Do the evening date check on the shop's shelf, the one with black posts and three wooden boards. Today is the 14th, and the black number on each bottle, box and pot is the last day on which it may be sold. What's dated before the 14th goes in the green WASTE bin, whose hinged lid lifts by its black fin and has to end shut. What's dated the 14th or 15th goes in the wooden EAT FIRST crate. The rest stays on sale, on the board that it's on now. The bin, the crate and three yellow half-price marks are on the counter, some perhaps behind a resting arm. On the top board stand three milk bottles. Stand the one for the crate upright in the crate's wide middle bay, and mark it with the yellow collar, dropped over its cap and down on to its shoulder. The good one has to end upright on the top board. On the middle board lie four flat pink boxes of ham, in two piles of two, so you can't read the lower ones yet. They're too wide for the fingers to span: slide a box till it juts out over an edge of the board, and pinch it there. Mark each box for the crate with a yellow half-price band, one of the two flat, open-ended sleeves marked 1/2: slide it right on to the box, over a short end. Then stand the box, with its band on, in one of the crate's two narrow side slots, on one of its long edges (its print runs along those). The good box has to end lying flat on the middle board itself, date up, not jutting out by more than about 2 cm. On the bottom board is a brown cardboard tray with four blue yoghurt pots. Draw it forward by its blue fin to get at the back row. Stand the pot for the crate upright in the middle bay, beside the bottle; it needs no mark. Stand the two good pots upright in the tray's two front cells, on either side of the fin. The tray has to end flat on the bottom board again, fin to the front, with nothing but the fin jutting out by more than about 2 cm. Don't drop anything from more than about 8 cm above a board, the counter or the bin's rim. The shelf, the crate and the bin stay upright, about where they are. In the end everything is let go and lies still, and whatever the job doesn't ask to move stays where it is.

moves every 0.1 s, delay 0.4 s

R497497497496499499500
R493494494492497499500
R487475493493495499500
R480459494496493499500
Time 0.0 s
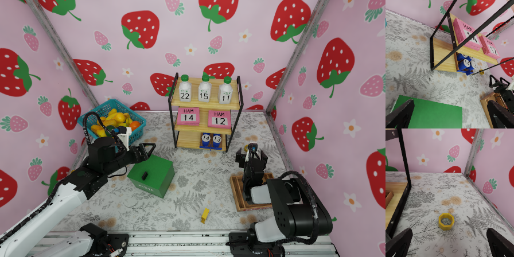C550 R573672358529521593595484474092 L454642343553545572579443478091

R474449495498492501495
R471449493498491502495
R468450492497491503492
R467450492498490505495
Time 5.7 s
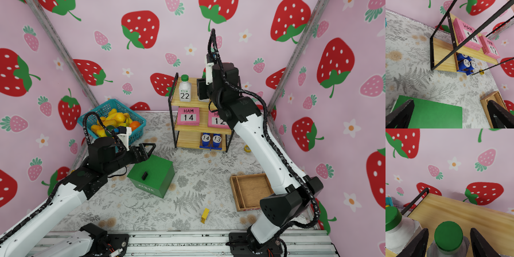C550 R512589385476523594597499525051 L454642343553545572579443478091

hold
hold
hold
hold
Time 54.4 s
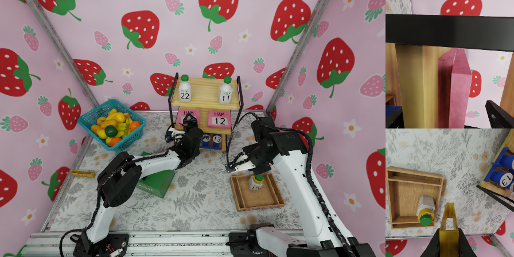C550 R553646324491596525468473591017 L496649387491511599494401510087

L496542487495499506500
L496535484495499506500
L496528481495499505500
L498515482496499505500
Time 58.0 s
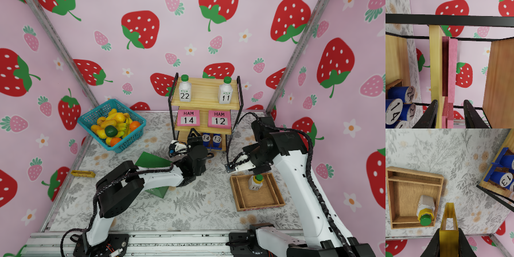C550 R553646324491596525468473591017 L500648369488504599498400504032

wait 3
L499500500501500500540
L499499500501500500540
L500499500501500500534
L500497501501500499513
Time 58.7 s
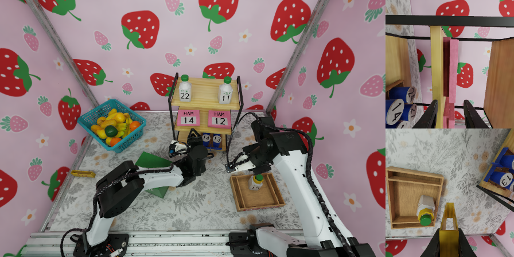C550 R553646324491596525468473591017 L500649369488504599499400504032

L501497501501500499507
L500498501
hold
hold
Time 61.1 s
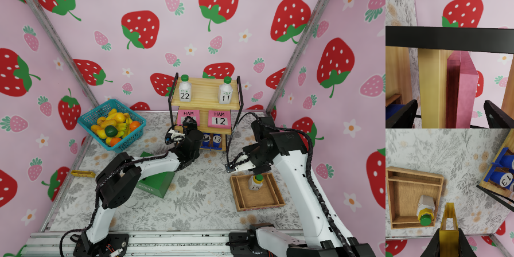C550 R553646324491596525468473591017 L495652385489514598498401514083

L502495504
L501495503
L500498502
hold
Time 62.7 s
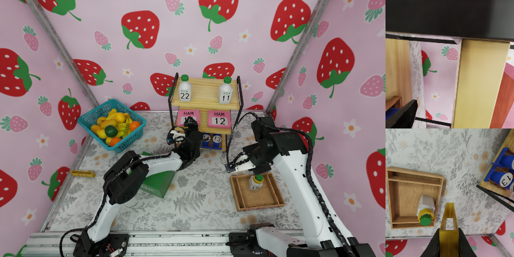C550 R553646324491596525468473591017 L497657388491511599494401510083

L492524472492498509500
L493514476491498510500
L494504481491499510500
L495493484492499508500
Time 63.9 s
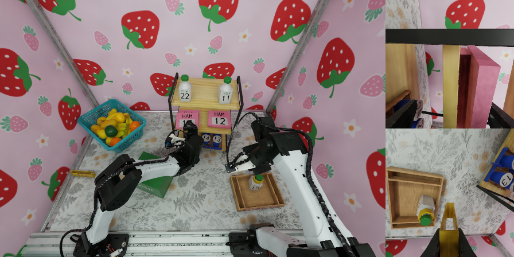C550 R553646324491596525468473591017 L496653378490513599500401513084

L497486486505497498480
L499489488504498498480
L501493487504499499489
L504495487503499499500
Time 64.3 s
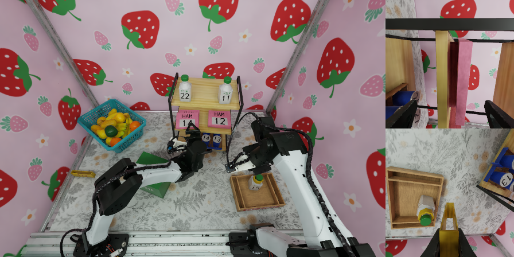C550 R553646324491596525468473591017 L499651373489508599499400508084

L505498488503499500500
L503501490
L501502492501499500466
L499503494501499500466
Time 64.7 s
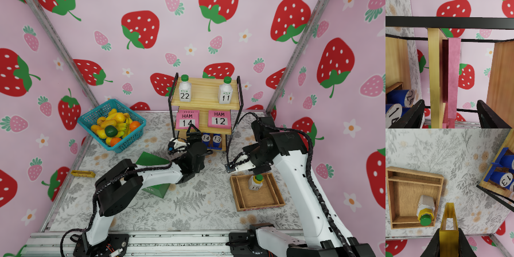C550 R553646324491596525468473591017 L500648371488505599499400505065

L499503494500499500482
L499503494
L499504494
L500504495
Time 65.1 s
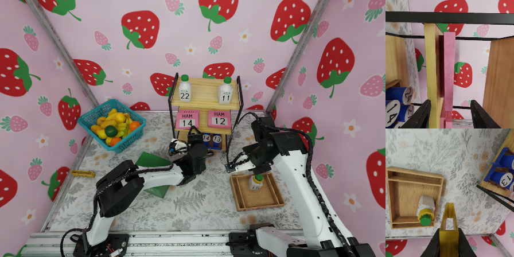C550 R553646324491596525468473591017 L501647370488503599499400503031

L499504496
L499503498
L499501499
hold
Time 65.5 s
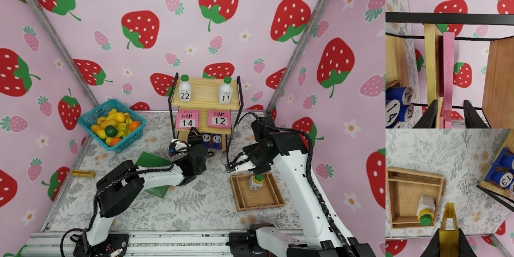C550 R553646324491596525468473591017 L501647369488503599499400503031

hold
hold
L500499503500501499500
L500499506500502499500
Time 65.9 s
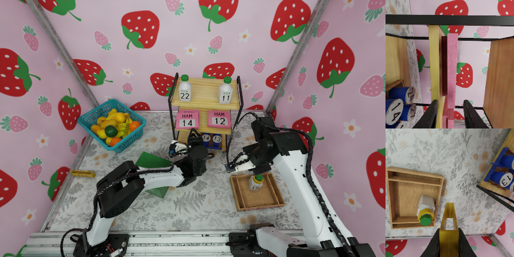C550 R553646324491596525468473591017 L501648369488504599499400504031

L500499509
L501499509500503499500
L501498511
L500498513
L499497515
L500497513
L501496514
L503495514
L503495516
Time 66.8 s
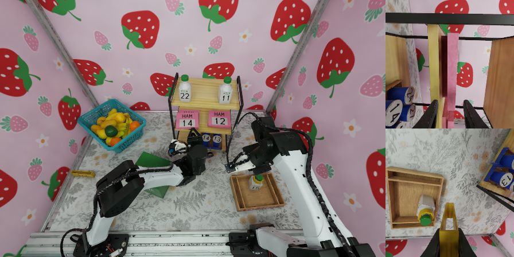C550 R553646324491596525468473591017 L500648370489504599499400504031

L502496514
L502497514500501500500
L502497514
L503496515
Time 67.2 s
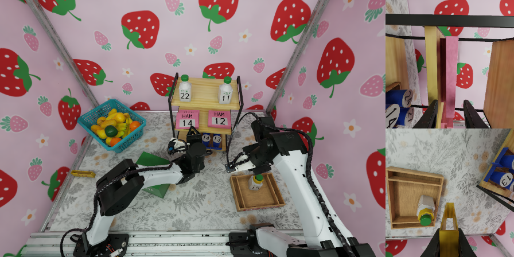C550 R553646324491596525468473591017 L500648372489504599499400503031

L503496513
L502497510
L502497508
L503497508
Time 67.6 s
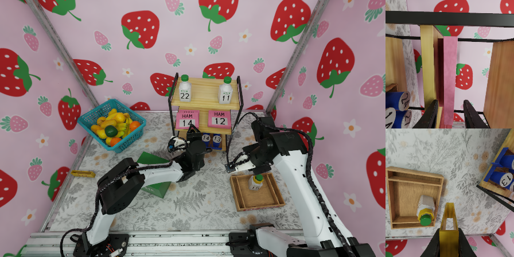C550 R553646324491596525468473591017 L500648375488503599498400503031

L502498508
L502497507
L502498506
L501499504
L502500502
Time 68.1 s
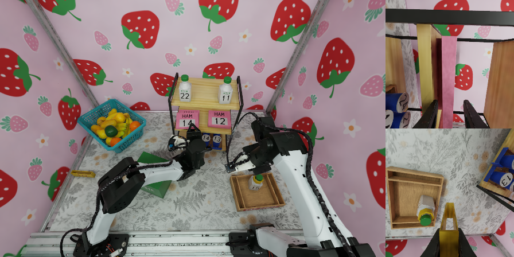C550 R553646324491596525468473591017 L500647376489503599498400503031

hold
hold
hold
hold
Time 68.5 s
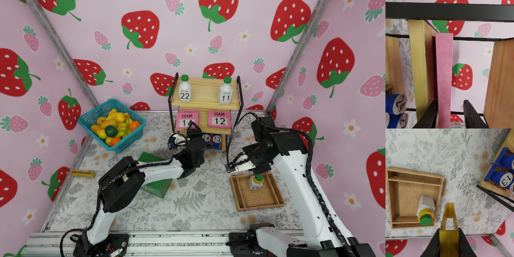C550 R553646324491596525468473591017 L500647377490504599498400503031

L499499500501499500469
L499499500501499500469
L499499500501499500488
L499497499501499499489
L499497499501499499489
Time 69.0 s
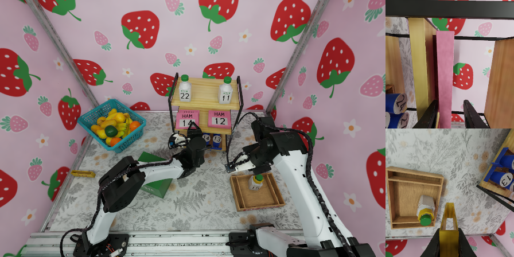C550 R553646324491596525468473591017 L500647378490504599499400504012

L499497499
L499497499
L500497500
L500498500
L500498499
hold
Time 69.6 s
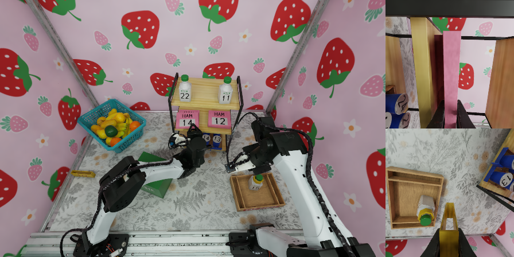C550 R553646324491596525468473591017 L501647378490504599499400504012

hold
hold
hold
R495494498504497505490 L501494498
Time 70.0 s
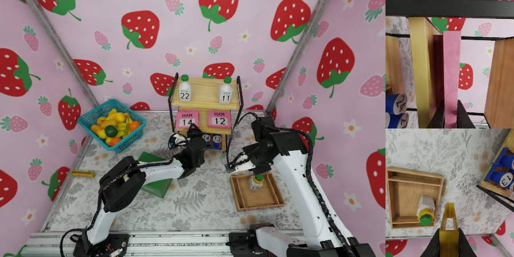C550 R553646324491596525468473591017 L500647378490503599499400503012

R491488496507495511490 L502490497499500501490
R487480497513494516490 L504484489499499501490
R484475500518493519490 L506479481500498500490
R481474505520493519490 L506480467500499499490
R480473510522493518490 L504478456501501498490
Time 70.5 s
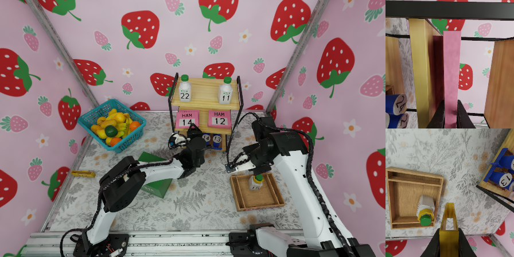C550 R553645323488595527469470590017 L500647378489503599498400503012

R482478512517494514490 L498478463
R483477514517495513490 L494484462500504499490
R483475515518495514490 L496491461499508500490
R485476514517496513490 L496496462498509501490
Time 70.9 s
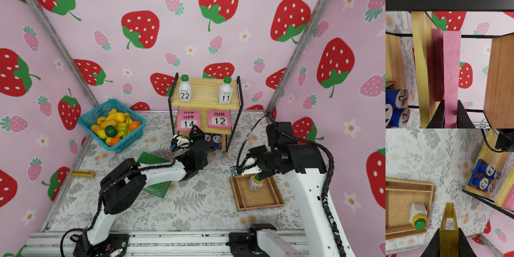C550 R551639322474587541472453584017 L503646373488504599500400504012

R483469515520495515490 L502497459498516502490
R481464516523494517490 L506499457497521502490
R478459516525493518490 L504503457496526504490
R476454514526491519490 L506504458496528504490
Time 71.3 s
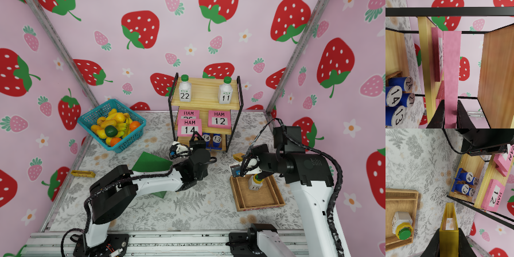C550 R547633324461575553476436573017 L504644359494505600503400505012

R475450512526489519490 L505506459495529505490
R475449510526488519490 L505507458495530506490
R474449506526487518490 L503509456494531507490
R473448503526485518490 L502511455494531508490
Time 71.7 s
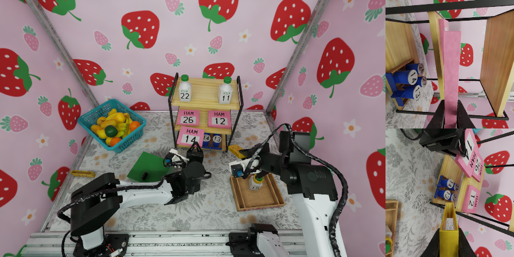C550 R542625326449558564482420558017 L504646347514509599509401508012

R472448497525483517490 L500512453493531509490
R472448493525481516490 L498513452492531509490
R470451487524479515490 L495512449491531510490
R470453483524478514490 L492512448491531511490
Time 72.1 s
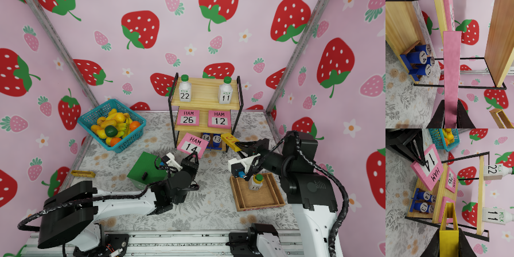C550 R536614327436534568492408538017 L504648335539515591516402510012

R471457478523478512490 L489509446491531511490
R472461475522478511490 L486508446490530512490
R480468480518483508490 L488510458492523510490
R481473479516483507490 L486507460492522510490
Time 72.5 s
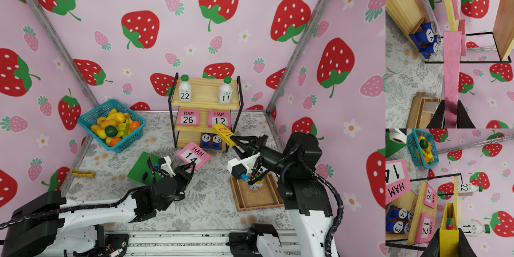C550 R528604325421511561501402520017 L502648323560524576525404510012

R482476477516483507490 L483506459491522511490
R482481478514484506490 L482503460492521510490
R483485477513485506490 L481490462493520506490
R484485476513485506490 L482481464495520504490
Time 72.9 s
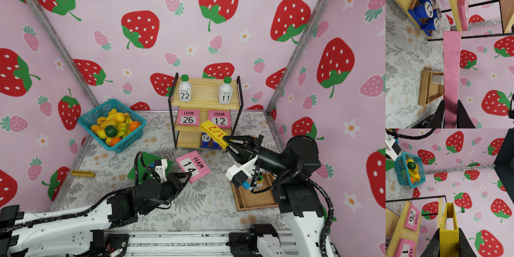C550 R522597319411496546507400505017 L499645311575532559533406509012

R483488476513485506490 L481474463495521502490
R488489482510489505490 L486479471496516501490
R489492483509490505490 L486479471497516500490
R489496484508490506490 L486479470498517500490
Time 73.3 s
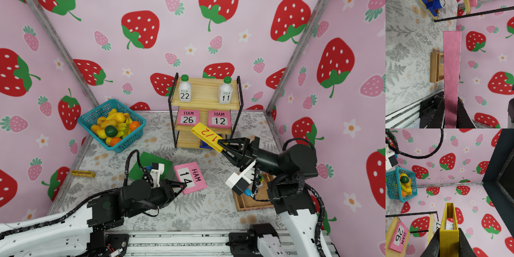C550 R516595313405488530512401497017 L493643300581541542542409508012

R486500483507488506490 L484471467498519499490
R489499487506490506490 L486470472499516497490
R489502490503492505490 L487469471500517496490
R488506491501492505490 L487471469500519496490
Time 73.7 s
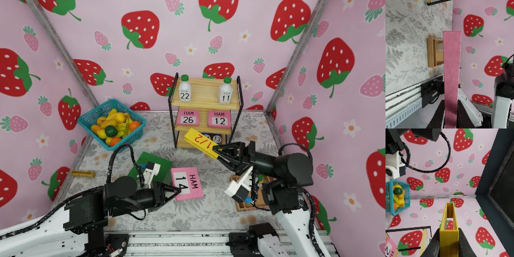C550 R512595307403482517516402490017 L489636293586542528543410504012

R486511491498492504490 L486467466501520496490
R490508496498495504490 L488472472501516496490
R495501499499498503490 L488469472502517494490
R499495501501501504490 L487468474502517494490
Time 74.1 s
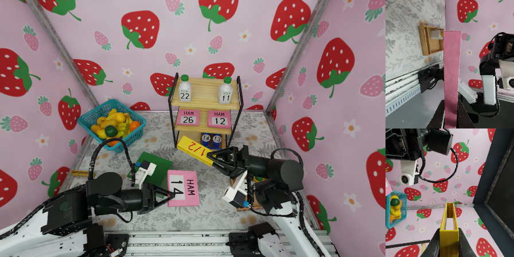C550 R509597304402479507520402490017 L486627287590539518540408498012

R499494501501501503490 L488465474503518493490
R499494502500501503490 L489462476504518492490
R499495502499501503490 L491466479504518492490
R500495503499502503490 L493472482504516494490
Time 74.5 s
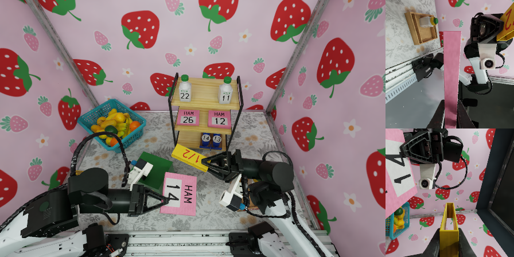C550 R506601303402479501521402494017 L483617281594535505535407490012

R500496503 L495478484503514495490
R500498503 L497486489502512497490
L498490496501509497490
L498492498500508497490
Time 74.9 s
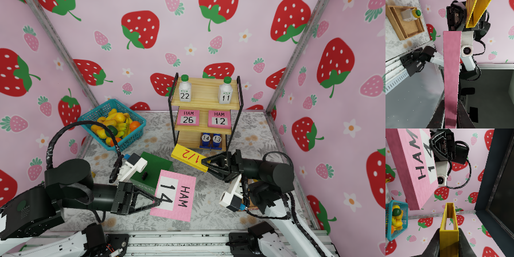C550 R506600302403477500523403494017 L480604277596526495525405481012

L499492498500507497490
L498491497501507497490
L498489497501507496490
L498489498501506496490
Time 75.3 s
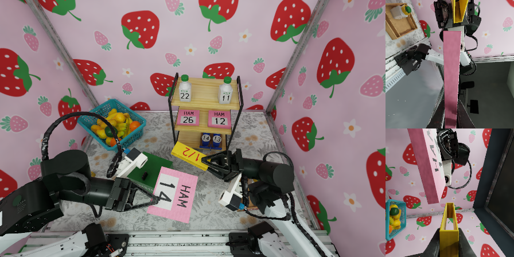C550 R506599303403476502524403494017 L481602278596525490523405478012

L498491495501506497490
L497491492501506497490
L497492491501505497490
L496494492500504498490
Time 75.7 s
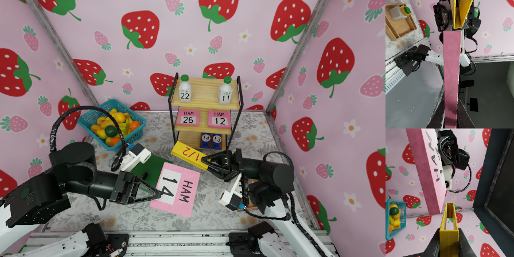C550 R506599303403476502524403494017 L482601281596525488522405478012

L496495492500504498490
L496495492500504498490
L497496493500503498490
L497496495
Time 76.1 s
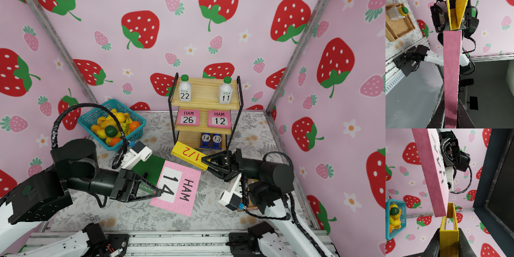C550 R506599303403476502524403494017 L482600281596524487521405477012

L498497497
L499499499
L500500500
hold
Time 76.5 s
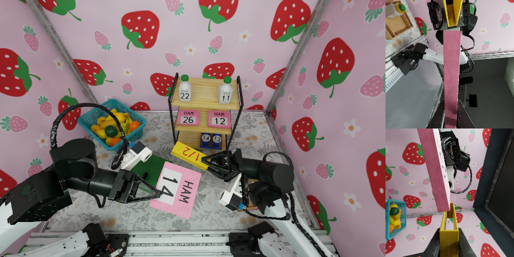C550 R506599303403476502524403494017 L481599279596523484519405477012

hold
L503499504501501499490
L506497506502502498490
L508498510501502498490
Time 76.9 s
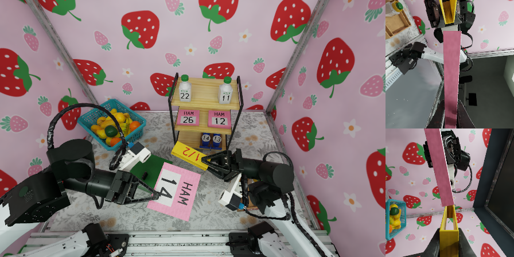C550 R506599303403476502524403494017 L481599279596522483518405476012

L508498511
L506498509
L505498505
L502496501502501498490
L502496500502501498490
L502497501
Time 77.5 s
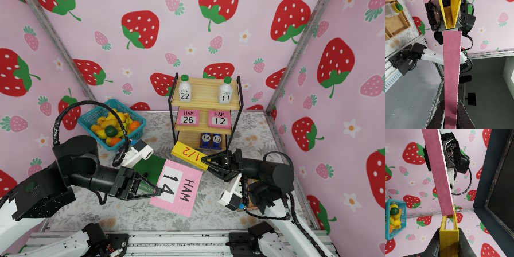C550 R506599303403476502524403494017 L483600282596522483518404478012

L503496502
L503497504
L503498506
L503500507
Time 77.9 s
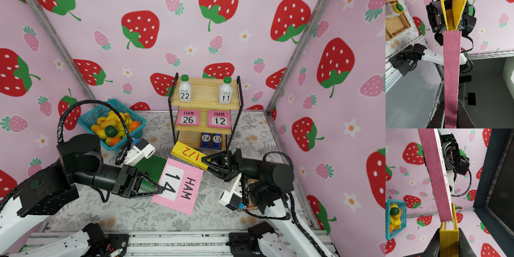C550 R506600303403476502524403494017 L483600282596522482517404477012

L503500507
L503500506
L503501505
L502502506499499501490
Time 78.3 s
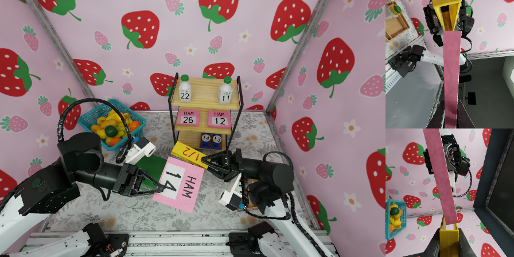C550 R506600303403476502524403494017 L483599284596521482516404476012

L502502505
L502502505
L501502505
L501502505
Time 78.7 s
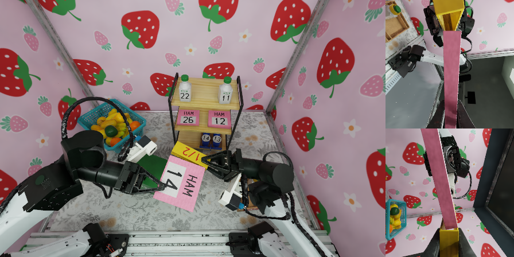C550 R506600303403476502524403494017 L484599284596521481516404476012

L501502505
L501502505
L501502505
L501502505
L501502504
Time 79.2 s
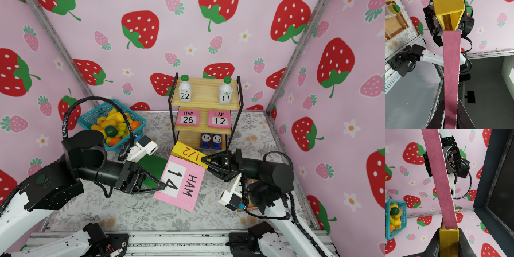C550 R506600303403476502524403494017 L484599284596520480516404477012

L501502504
L500501503
L500501502
L500501502
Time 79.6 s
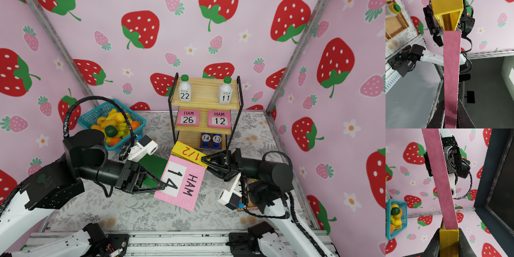C550 R505600304403476503524403495017 L484599285596521480516404477012

L500501502
L500501502
L500501502
L500501502
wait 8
L499502498
L498502494
L497503491
L497504488
L497505487
L498505485498503500490
L498505483497504500490
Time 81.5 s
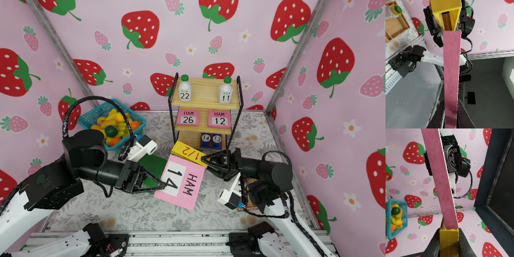C550 R505600304403476503524403495017 L484599284596521483517404476012

L498505481497505500490
L499505482497506500490
R500499502 L499504482496507499490
R500499502 L500504483495508500490
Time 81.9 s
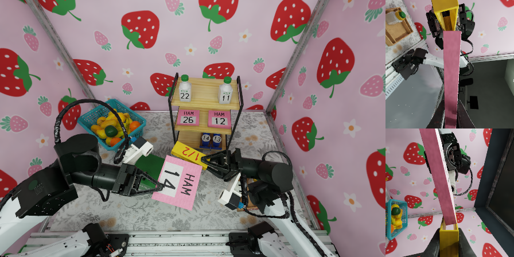C550 R505600304403476502523403495017 L482599284597522487518405475012

R500499502 L500504482495509500490
R500499503 L500504482495509500490
R500499503 L500504482495509500490
R500499502 L500504483496509500490
